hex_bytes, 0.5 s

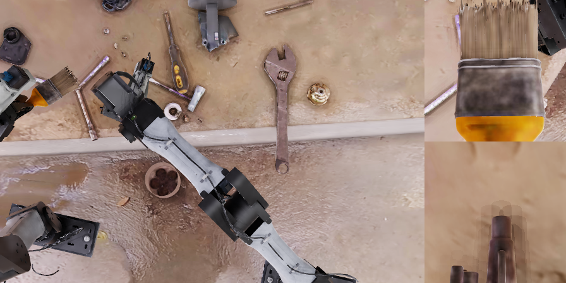R -207 1198 297, -30 88 37, 87 41 -27, 54. L -365 1000 246, 49 79 37, 61 -1 -79, 19. Camera 1467, 0 99 17, 100 0 0

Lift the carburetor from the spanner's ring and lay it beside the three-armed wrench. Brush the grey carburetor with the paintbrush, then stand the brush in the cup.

7FC803801817809811166800800800800800800FFF
